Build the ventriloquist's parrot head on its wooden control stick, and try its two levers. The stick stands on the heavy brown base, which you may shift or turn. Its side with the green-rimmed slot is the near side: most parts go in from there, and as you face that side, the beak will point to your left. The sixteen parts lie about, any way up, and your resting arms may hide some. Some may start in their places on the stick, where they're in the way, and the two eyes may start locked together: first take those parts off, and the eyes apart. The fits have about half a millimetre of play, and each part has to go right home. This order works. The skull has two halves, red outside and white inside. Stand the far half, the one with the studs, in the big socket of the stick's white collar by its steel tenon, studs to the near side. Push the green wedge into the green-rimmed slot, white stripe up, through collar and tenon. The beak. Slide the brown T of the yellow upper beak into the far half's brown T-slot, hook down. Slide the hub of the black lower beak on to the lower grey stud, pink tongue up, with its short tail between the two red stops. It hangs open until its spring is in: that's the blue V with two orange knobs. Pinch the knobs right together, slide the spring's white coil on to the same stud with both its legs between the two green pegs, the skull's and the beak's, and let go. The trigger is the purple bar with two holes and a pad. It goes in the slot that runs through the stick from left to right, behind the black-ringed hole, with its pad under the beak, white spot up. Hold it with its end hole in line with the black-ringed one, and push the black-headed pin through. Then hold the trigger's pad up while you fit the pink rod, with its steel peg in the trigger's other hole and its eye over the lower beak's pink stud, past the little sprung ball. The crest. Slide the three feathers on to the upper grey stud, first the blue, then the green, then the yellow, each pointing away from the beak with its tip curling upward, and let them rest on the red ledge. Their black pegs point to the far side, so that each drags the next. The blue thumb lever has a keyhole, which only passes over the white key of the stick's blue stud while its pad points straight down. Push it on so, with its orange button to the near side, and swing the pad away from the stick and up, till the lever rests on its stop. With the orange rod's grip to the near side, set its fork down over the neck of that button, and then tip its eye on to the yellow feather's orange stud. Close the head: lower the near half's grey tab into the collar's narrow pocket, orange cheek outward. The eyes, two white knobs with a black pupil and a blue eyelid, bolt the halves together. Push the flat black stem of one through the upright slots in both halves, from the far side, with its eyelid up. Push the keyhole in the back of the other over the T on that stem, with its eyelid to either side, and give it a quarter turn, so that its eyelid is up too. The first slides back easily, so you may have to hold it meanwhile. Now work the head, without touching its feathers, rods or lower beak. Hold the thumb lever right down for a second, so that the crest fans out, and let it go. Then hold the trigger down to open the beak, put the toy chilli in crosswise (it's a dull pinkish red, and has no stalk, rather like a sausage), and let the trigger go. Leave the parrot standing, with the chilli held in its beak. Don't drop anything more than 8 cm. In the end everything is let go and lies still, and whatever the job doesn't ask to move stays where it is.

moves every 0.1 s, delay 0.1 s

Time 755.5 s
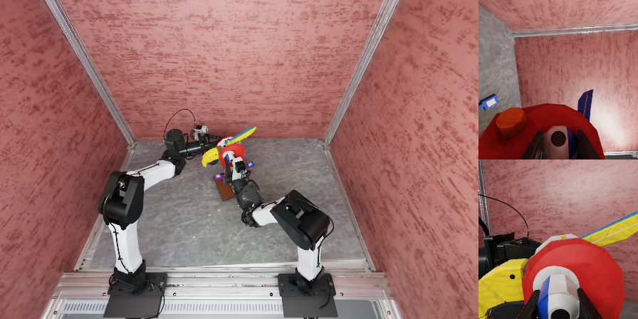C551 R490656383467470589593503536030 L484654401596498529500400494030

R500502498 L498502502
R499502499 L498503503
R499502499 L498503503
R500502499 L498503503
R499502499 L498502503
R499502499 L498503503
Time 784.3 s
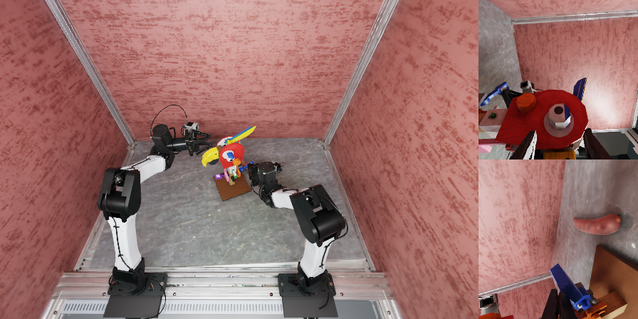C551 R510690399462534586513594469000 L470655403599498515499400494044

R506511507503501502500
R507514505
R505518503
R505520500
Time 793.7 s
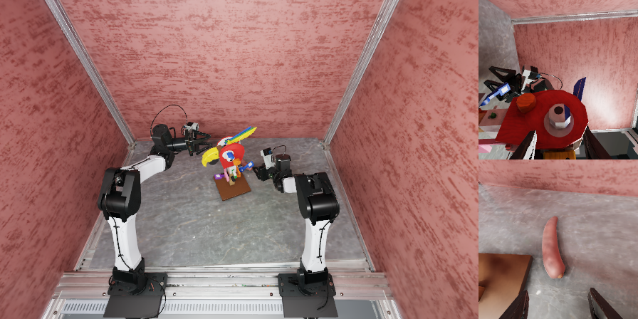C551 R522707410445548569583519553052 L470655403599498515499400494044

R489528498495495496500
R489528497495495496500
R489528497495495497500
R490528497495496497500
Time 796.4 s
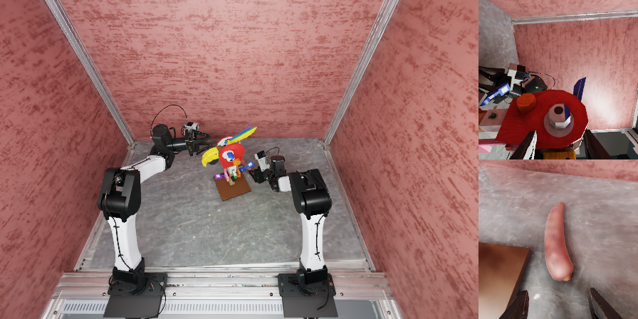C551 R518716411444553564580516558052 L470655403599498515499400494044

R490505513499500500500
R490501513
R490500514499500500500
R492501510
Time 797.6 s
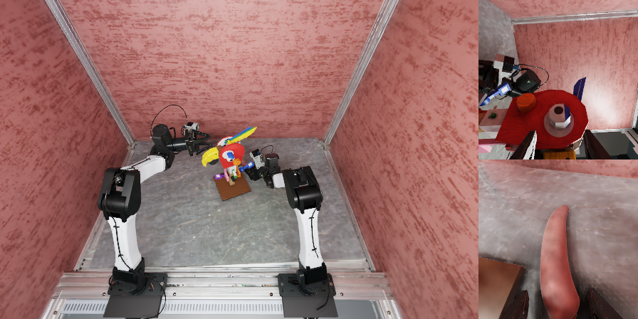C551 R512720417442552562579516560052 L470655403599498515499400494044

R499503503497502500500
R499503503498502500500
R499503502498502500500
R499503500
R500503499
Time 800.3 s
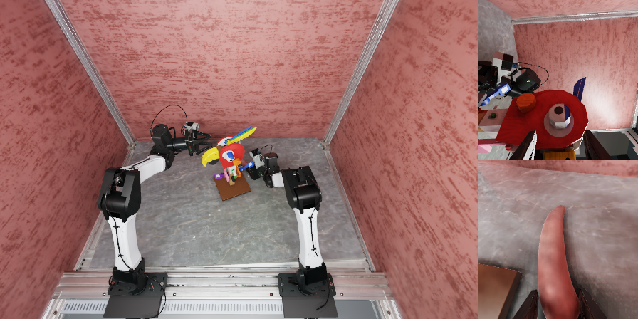C551 R512720418443553563580517558035 L470655403599498515499400494044

R500501498
R500501498
R500501498
R500501498
R500501498
R500501498
R500501498
R500501498
R508491494 L492508497497498503460
R518480489498500500490 L484517494494495506460
R525472480 L477524490491494508477
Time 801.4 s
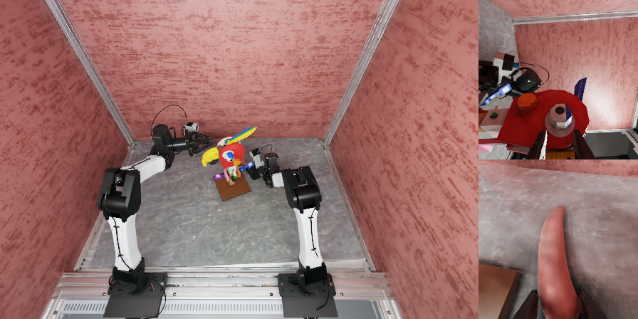C551 R512720418443553563580517558035 L470655403599498515499400494024

R529464474497500500490 L474523486490493509500
R530459472500500499490 L475525483493491511500
R526455472504500499490 L478531480495489513500
R519454477508499499490 L482532481496489513500
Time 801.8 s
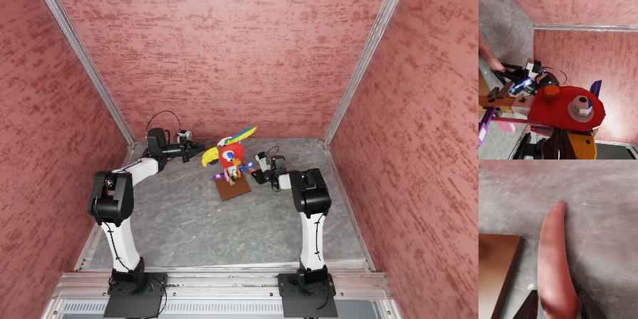C551 R521719407446561558582522553035 L462664400597509523508400505000

R515453477509499499490 L490530485500489513500
R514453477511499499490 L497527488503489513500
R516453473511500499490 L502525489506489513500
R512456486512500499490 L503515492506492509500
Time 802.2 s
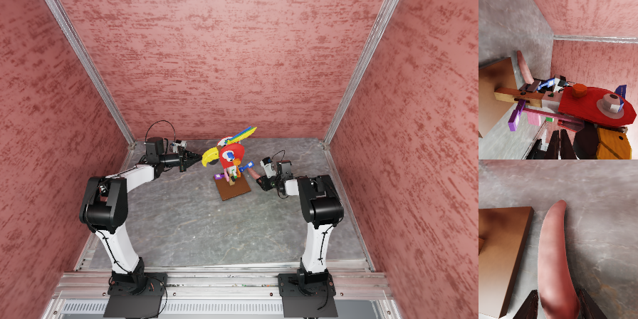C551 R526716394448566555583522552035 L458675396592522533520402510000

R510459492512500499490 L512514487505496507500
R509463494511500499490 L518514483504498505500
R510466490510500499490 L521514479503499504500
R512465488510501499490 L527515480501501503500
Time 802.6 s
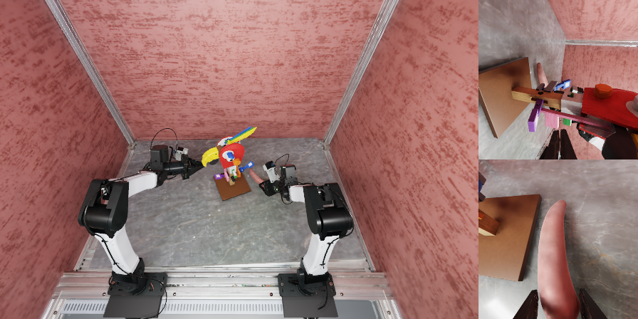C551 R529713386449567554583521551035 L461684392588529537527404512000

R513463486510501498490 L529514484499501502500
R511465491511500499490 L523509489
R511466488510500498490 L514506493
R511468484509501498490 L504505497
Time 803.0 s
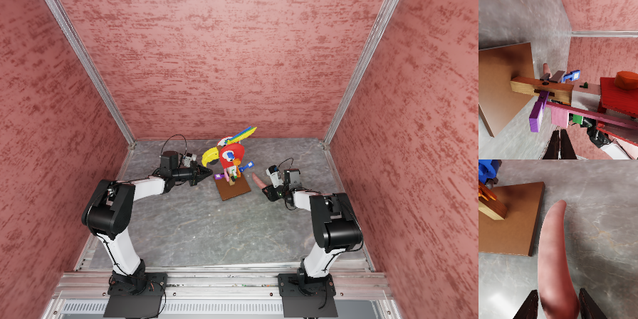C551 R532711379451569554584521550035 L470688386589532534530405511000

R512470476508501497490 L500504499
R513469475508502497490 L500504498
R513470475508502496490 L500504497
R512472474507502495490 L501504497
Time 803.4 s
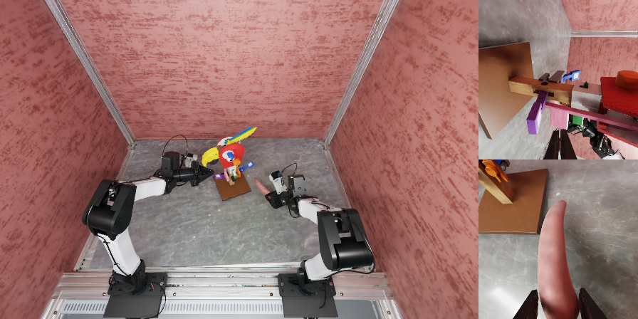C551 R534709369453571553585520548035 L471688386588532535530405511000

R512474473506502494490 L501503498
R512476473506503494490
R514474471507505492490
R516473468508507489490
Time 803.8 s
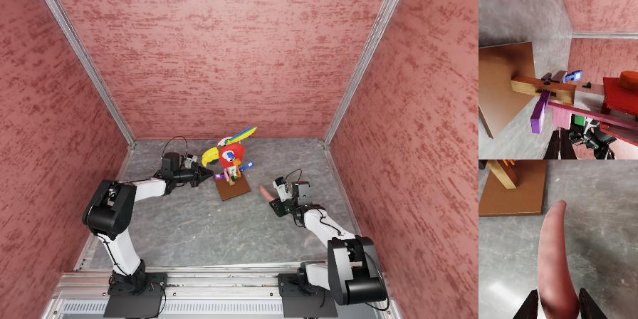C551 R538705358459574553588516545035 L470689386588532535529405512000

R515471471509507488490
R511468480512509489490
R508468488514511490490
R506466493515512491490
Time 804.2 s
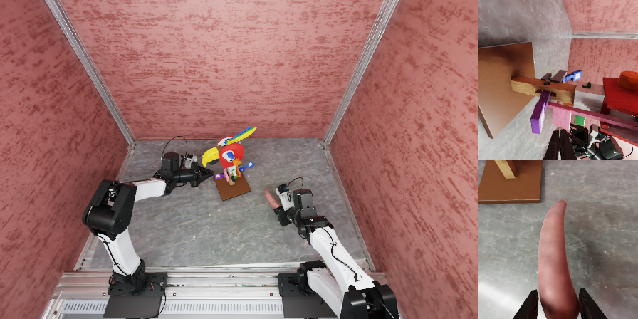C551 R541699347471576559591502541035 L470689386588532535529405512000

R506462497517513491490
R498457503519512495490
R489450508521511500490
R481442512524510504490
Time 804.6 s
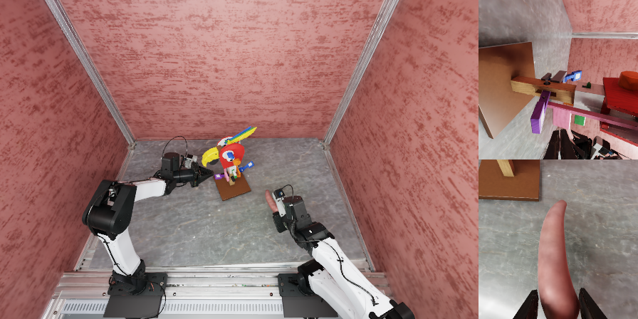C551 R539695342482574565592489538035 L470689386588532535529405512000

R478435515526511507490
R473437516524509510490
R469441516521508512490
R477449516517508513490
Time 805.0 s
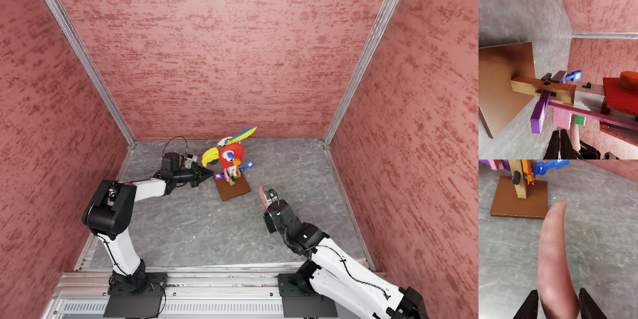C551 R530686341484566574592482536035 L470689386588532535529405512000

R473450515516506514490
R468448514516505516490
R470449513516503516490
R467450514515503517490
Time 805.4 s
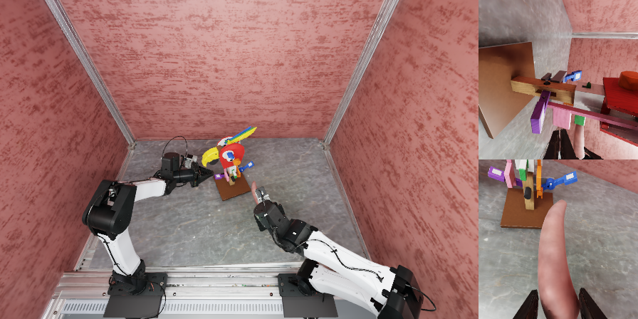C551 R523683342485563576592481534035 L470689386588532535529405512000

R466453514514503516490
R458452514513502516490
R455451514512501517490
R454451515511501517490
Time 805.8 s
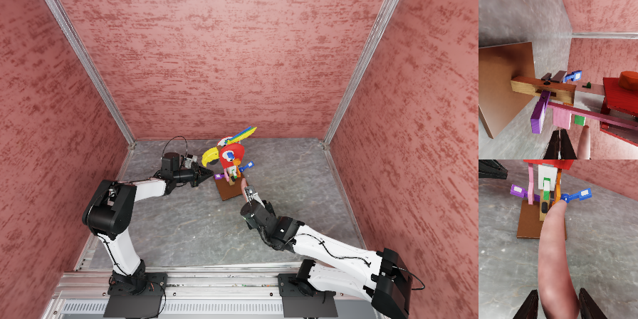C551 R513680343482561578592482535035 L470689386588532535529405512000

R453453515511501516490
R455456514510501515490
R462459513509501515490
R469458514509502515490
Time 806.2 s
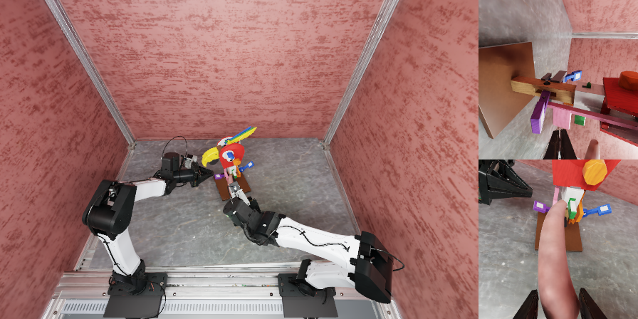C551 R498678345479559578591483538035 L470689386588532535529405512000

R474458515509502514490
R476459514509502514490
R479460513509502514490
R481461511509502513490
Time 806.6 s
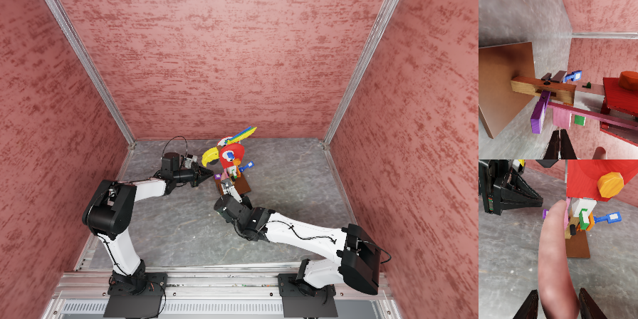C551 R493676348478559578591484538035 L470689386588532535529405512000

R483461511509502513490
R483461511509502513490
R484461511509502513490
R483461511509502513490
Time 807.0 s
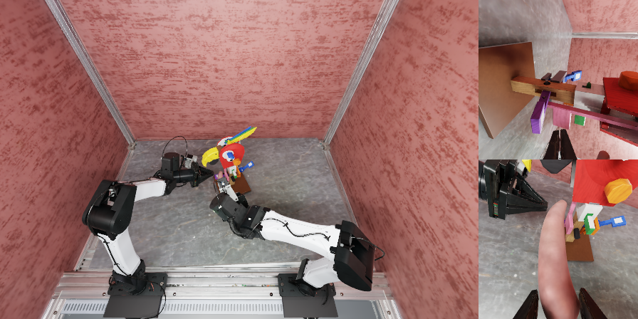C551 R489676349478559578591484538035 L470689386588532535529405512000

R486461510509502513490
R488461509509502513490
R491462508509502513490
R491462508509502513490
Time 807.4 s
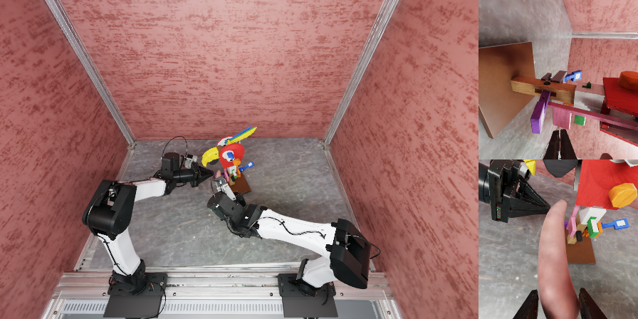C551 R487676350478558578591484538035 L470689386588532535529405512000

R491462507509502513490
R491463507509502513490
R493466506508501512490
R496472505506501510490
R498480503504501507490
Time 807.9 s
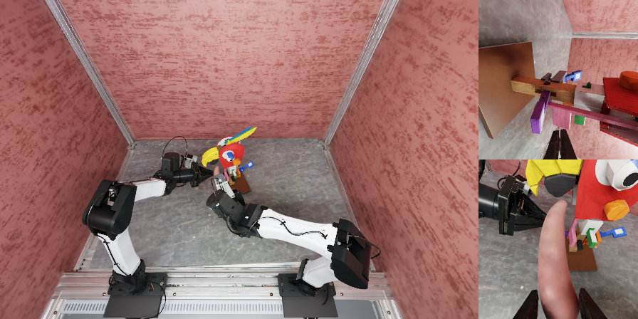C551 R485670351475553581592488536035 L470689386588532535529405512000

R499488502502500504490
R500498501
R501503500
R502504499
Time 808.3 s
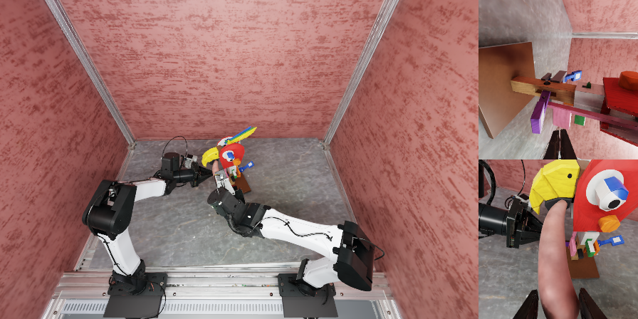C551 R484666352472548583593492536035 L470689386588532535529405512000

R501504499
R501504499
R501504499
R501504499
R501504498
R500504498
R500504498
R501505499
R501505499
R501504499
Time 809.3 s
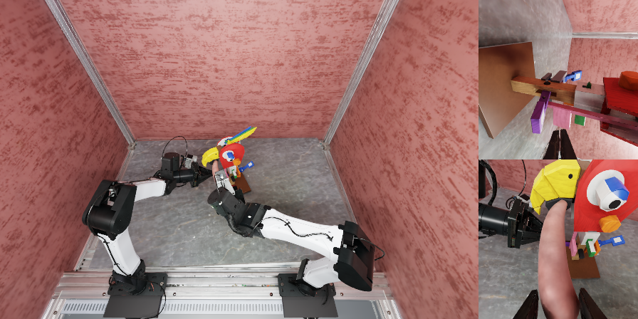C551 R484666352472549583593492536035 L470689386588532535529405512000

R501503499
hold
hold
hold
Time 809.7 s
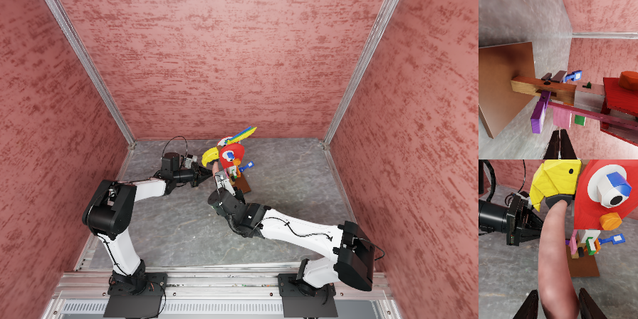C551 R485666351472549582593492536035 L470689386588532535529405512000

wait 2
L507505500
L514510501
L517514501
L516514502
L508510504
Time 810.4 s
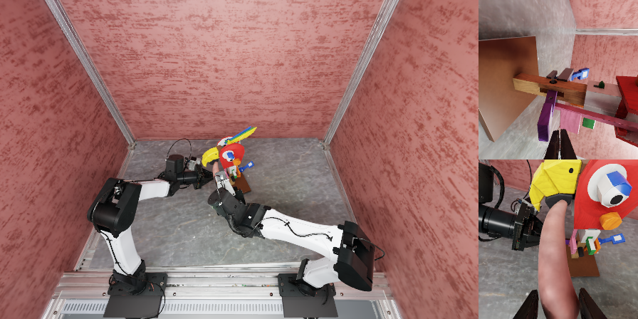C551 R485667351472550582593492536035 L474693385588533533531406514000

L503509505502498498500
L498511506501497499500
L495515505500497499500
L494518503498497500500
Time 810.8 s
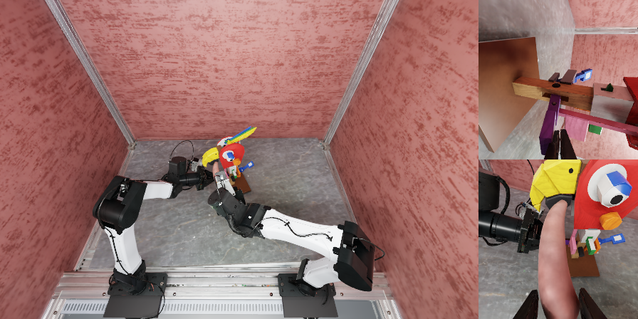C551 R485667351472550582593492536035 L476695386589531534529405510000

L494521501497498500500
L495522501497497500500
L495522500497497500500
L495523500496497501500
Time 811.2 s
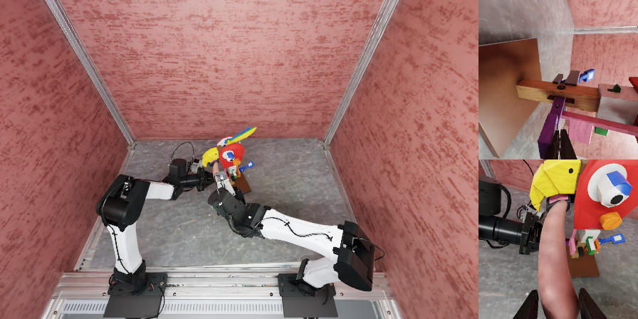C551 R485667351472550582593492536035 L476698386589529534528404508000

L496523500494497502500
L497523499494498502500
L498524499494498502500
L498524498494498502500
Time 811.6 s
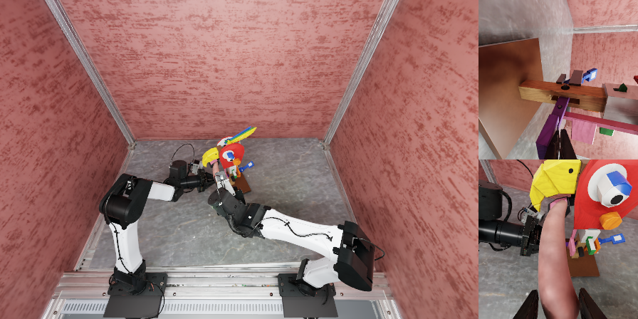C551 R485667351472550582593492536035 L476699386590528534527404506000

L498522498494497502500
L497518498494497502500
L497517499494497502500
L496518499493497502500
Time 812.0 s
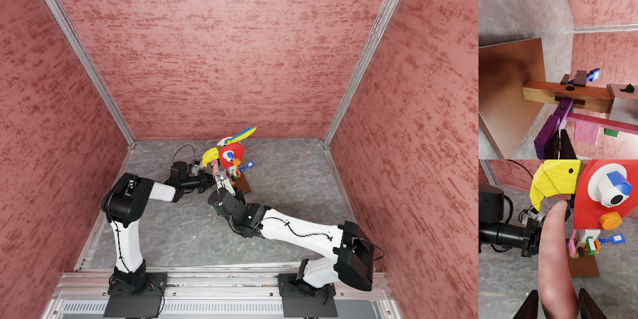C551 R485667351472550582593492536035 L476701386590528534527404506000

L496518499493497502500
L496516499494497502500
L497514498494497502500
L497511498495498502500
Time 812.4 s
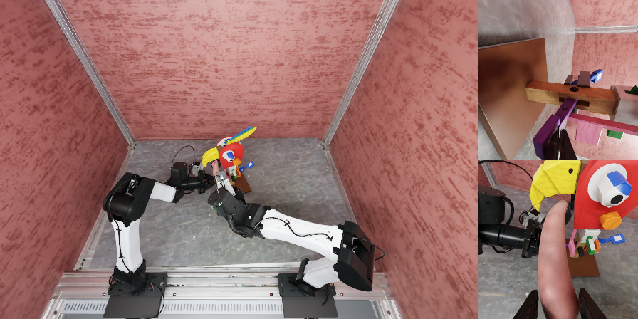C551 R485667351472550582593492536035 L476703386590528534527404508000

L498511498495498502500
L497511498496499502500
R500502509498500497490 L498512498496499502500
R501504517496500494490 L498513498496499502500
R498504523495499493490 L499514498496499502500
R493503525495498494490 L498514498496499502500
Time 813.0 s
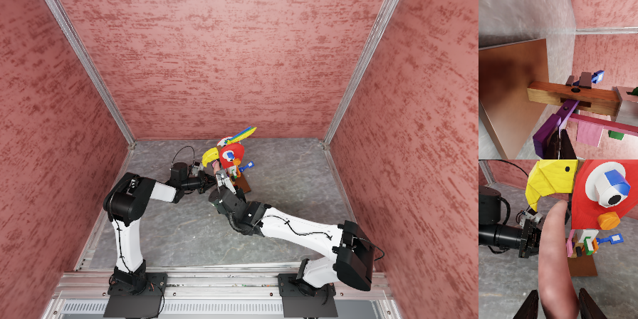C551 R486667354474551582593490536035 L476703386590528534527404508000

R490504523496497495490 L498513498496499502500
R489504522497497496490 L498511498495498502500
R488503523498497497490 L498511498495499502500
R488501525499498498490 L498511498495498502500
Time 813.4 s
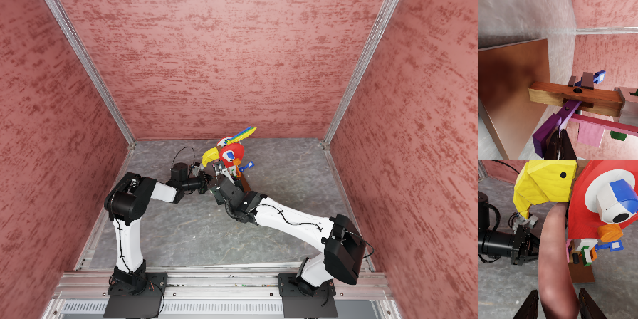C551 R485667360476554580593488536035 L476704386590528534527404508000

R487500526 L497511498496498502500
R488499528 L498510498496499502500
R488498526 L497510498496499503500
R488497524 L498510498496499503500
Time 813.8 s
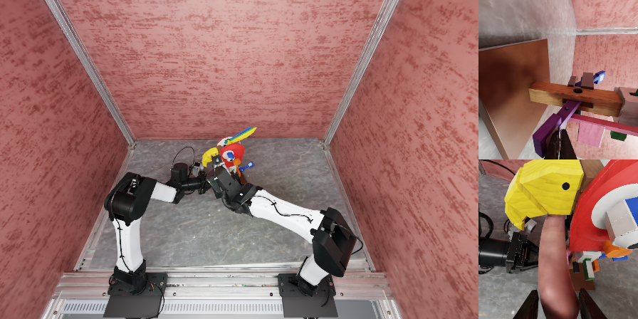C551 R483668368477556579592486537035 L476704386590528535527404508000

R487496520 L498510498496499502500
R489497515 L498509498496499502500
R489498513 L498509499497499502500
R489498513 L498509499497499502500
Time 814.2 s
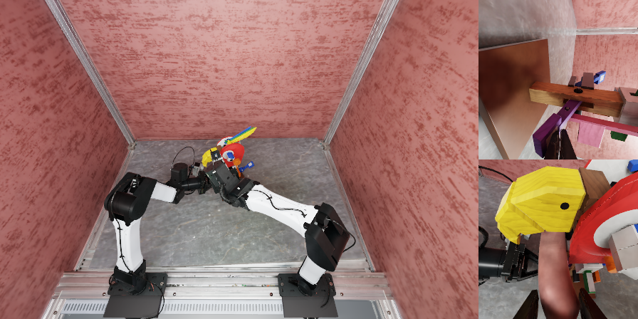C551 R482668372477556579592486537035 L476704386590528535527404508000

R489498515 L498509499497499502500
R489498516 L498509498497499502500
R489499516 L498509499497499502500
R490499513 L498509499497499502500
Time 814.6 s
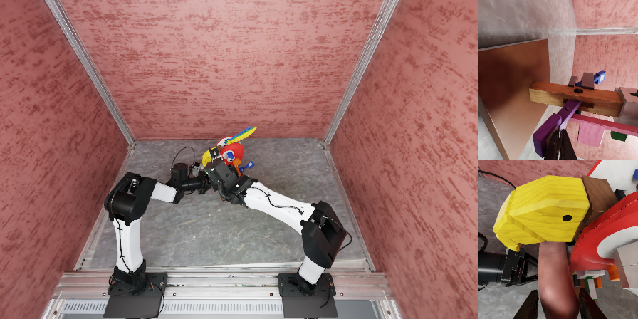C551 R480667374477556579592486537035 L476704386590528535527404508000

R491499510 L498509498496499502500
R493499508 L498509499497499502500
R493499507 L498509499497499502500
R493499507 L498509499497499502500
R493499507 L498509499497499502500
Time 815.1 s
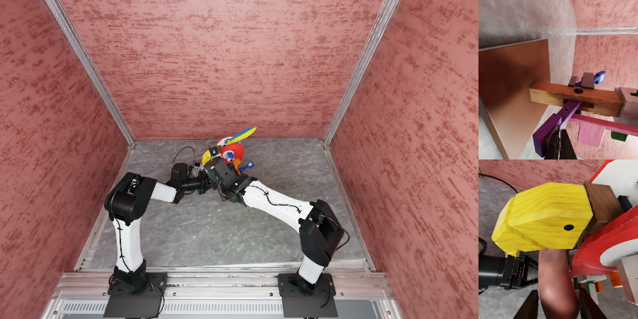C551 R479667375476556579592486537035 L476704386589528535527404508000

R494500506 L498509499497499502500
R497500504 L498509499497499502500
R498499502 L498509499497499502500
R499499501 L498508499497499502500
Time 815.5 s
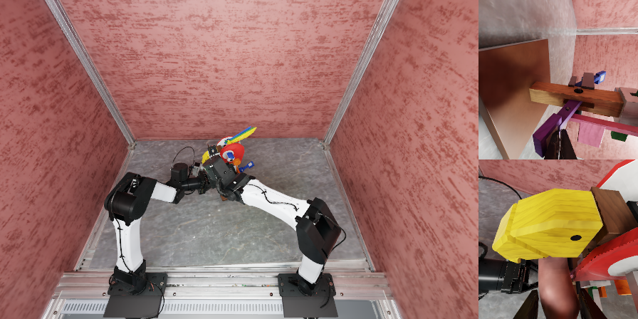C551 R478668377476556579592487538035 L476704386589528535527404508000

L498508499497499502500
L498508499497499502500
L498509498497499502500
L498508498497499502500
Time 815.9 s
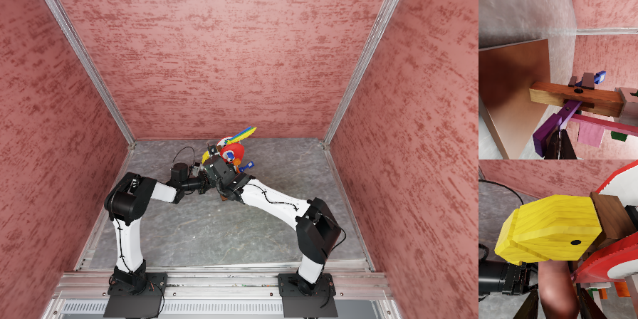C551 R478667377475556579592487538035 L476704386589528535527404508000

R498500498499499500490 L495504499497498502500
R495499496 L493501500497498502500
R495499496 L493497500496498502500
R496499496 L494493498497499502500
R498501496 L494489499497499502500
R499501497 L495485500
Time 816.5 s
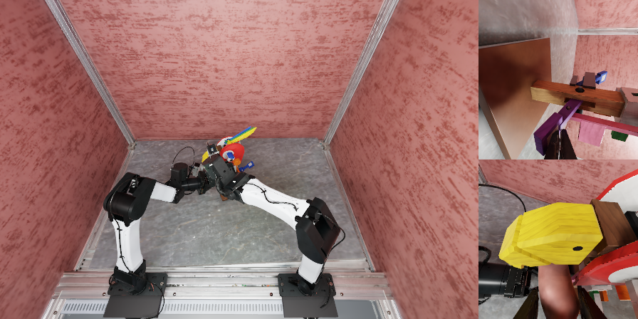C551 R477666378475555579592488538035 L476704386589530534528405511000

R500501497 L495482500
R500501496 L496478501
R500501496 L493474500
R500501496 L490471500504500499500
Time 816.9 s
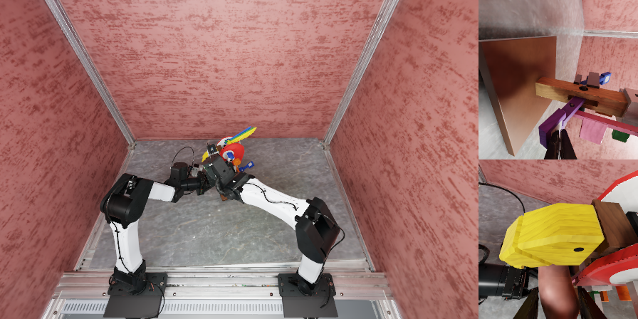C551 R477666378475555579592487538035 L475704385588534534530406517000

R500501496 L485468498506501498500
R500501497 L482468497507501498500
R499501497 L484470496507502498500
R499500498 L488469496508503497500
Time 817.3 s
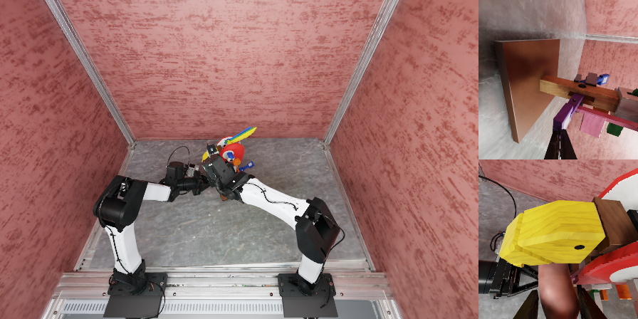C551 R477666377475556579592487538035 L471703384586536535531407520000

R501503498 L493463498511505496500
R501503498 L495458499513505495500
R501503498 L496456500514506495500
R501503498 L496457500514506495500
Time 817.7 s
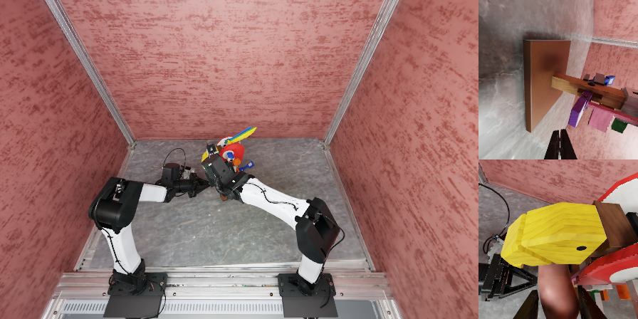C551 R477666377475556579592488538034 L466705382585540535533409525000

R501503498 L497457500513506494500
R501503498 L498459500513506494500
R501503499 L500460500513506494500
R501503499 L502461501514506495500
